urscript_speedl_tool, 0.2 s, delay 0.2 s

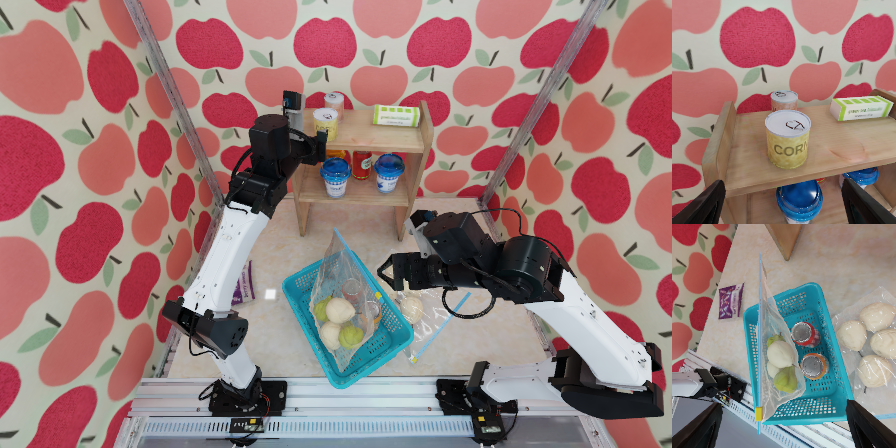R 134 517 299, -49 75 44, 87 39 31, 93. L -68 366 585, 28 10 96, 96 1 -28, 83. Camera 878, 0 77 64, 100 0 0

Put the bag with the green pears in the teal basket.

speedl(in_tool([0.000, 0.000, 0.000, 0.01, -0.01, -0.01]), a=5) # right
rq_move(0) # right
speedl(in_tool([0.000, 0.000, 0.000, 0.00, 0.00, 0.00]), a=5) # left
rq_move(27) # left
